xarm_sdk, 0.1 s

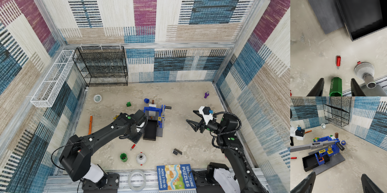R 275 -212 225, 66 72 -21, 73 -68 -2, 73. L 209 120 103, 8 -4 -100, -56 -83 -2, 42. Camera -112 48 915, 62 0 -79, -3 -100 -2
right.set_servo_cartesian([274.8, -211.8, 225.3, -175.0, -77.6, 42.4])
right.set_gripper_position(678)
left.set_servo_cartesian([208.8, 120.2, 103.5, -179.0, -5.2, -34.3])
left.set_gripper_position(389)

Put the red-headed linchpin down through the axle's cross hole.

right.set_servo_cartesian([274.6, -211.7, 225.5, -175.0, -77.6, 42.4])
right.set_gripper_position(681)
left.set_servo_cartesian([198.5, 123.6, 81.9, -179.9, -0.3, -36.8])
left.set_gripper_position(392)
